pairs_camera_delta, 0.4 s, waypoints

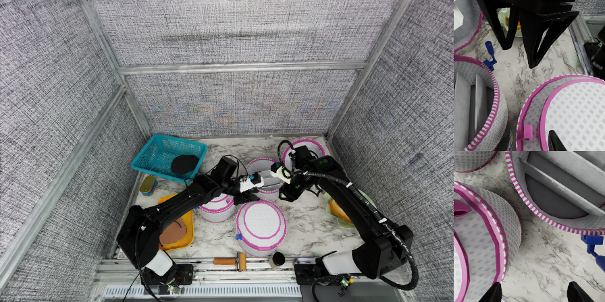R 240 173 774, -24 52 82, 70 -49 52, 52. L 118 178 758, 87 32 37, 0 75 -66, 29. Camera 903, -2 -64 -77

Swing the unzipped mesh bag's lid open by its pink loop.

R: position x=+0 y=-1 z=+0 rotation rx=+0.5 ry=-0.5 rz=+0.2 grip=-1 | L: position x=+13 y=+11 z=+27 rotation rx=+0.0 ry=-0.6 rz=-0.4 grip=+1
